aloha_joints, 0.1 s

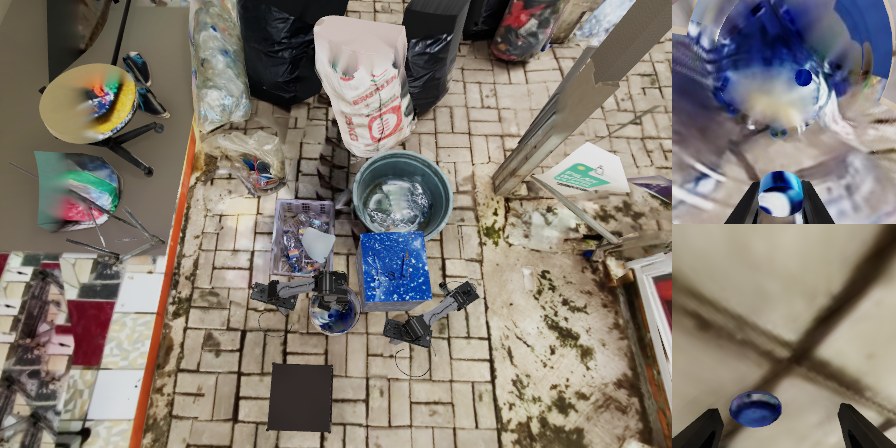R joints -43 199 123 -10 0 -92, 289 -576 -444, 3 -3 -100, 74 -67 4, 83. L joints -74 147 44 10 0 21, 69 88 -239, 0 5 -100, -99 10 1, 30. Camera -233 -45 1748, 35 9 -93, 26 -97 0
[-1.292, 2.559, 0.774, 0.182, -0.002, 0.367, 0.32, -0.750, 3.474, 2.139, -0.180, -0.003, -1.597, 0.91]

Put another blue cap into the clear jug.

[-1.286, 2.738, 0.854, 0.312, 0.002, 0.369, 0.27, -0.749, 3.478, 2.135, -0.173, -0.003, -1.596, 0.78]
